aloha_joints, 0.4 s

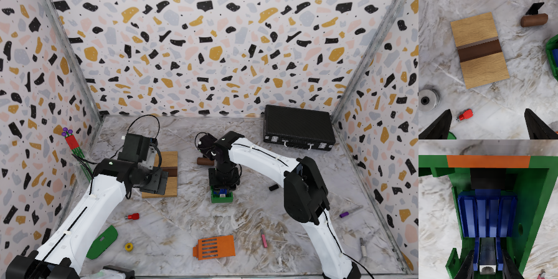R joints 46 133 116 -74 -1 42, 319 9 63, -2 0 -100, 4 -100 0, 30. L joints -13 70 59 -48 -1 -1, 293 245 168, 51 -10 -86, -19 -98 0, 88. Camera -136 88 848, 66 -4 -75, -2 -100 3
[-0.220, 1.230, 1.026, -0.841, -0.017, -0.014, 0.89, 0.798, 2.319, 2.028, -1.296, -0.022, 0.727, 0.31]

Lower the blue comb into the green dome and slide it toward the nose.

[-0.220, 1.230, 1.026, -0.841, -0.017, -0.014, 0.89, 0.801, 2.319, 2.020, -1.281, -0.010, 0.726, 0.46]
